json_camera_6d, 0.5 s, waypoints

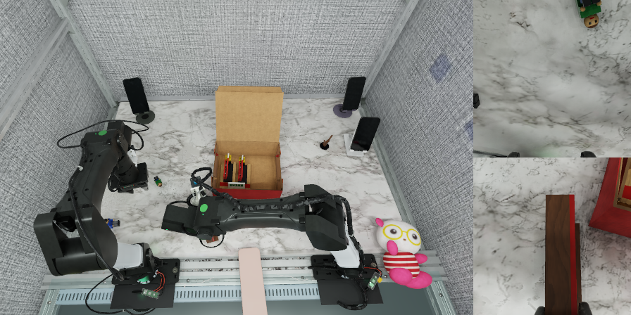R -102 166 794, -14 -1 99, 97 -22 13, 18. L -307 98 800, 1 55 83, 97 -22 14, 39. Camera 856, 0 -55 -84
{"right": {"position": [-0.102, 0.166, 0.794], "rotation": [-0.216, -0.976, -0.035, 0.967, -0.219, 0.133], "gripper": 0.018}, "left": {"position": [-0.307, 0.098, 0.800], "rotation": [-0.258, -0.804, 0.535, 0.966, -0.219, 0.137], "gripper": 0.039}}

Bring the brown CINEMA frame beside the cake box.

{"right": {"position": [-0.102, 0.171, 0.805], "rotation": [-0.210, -0.977, -0.039, 0.967, -0.213, 0.137], "gripper": 0.000}, "left": {"position": [-0.308, 0.098, 0.800], "rotation": [-0.253, -0.805, 0.536, 0.967, -0.214, 0.134], "gripper": 0.040}}
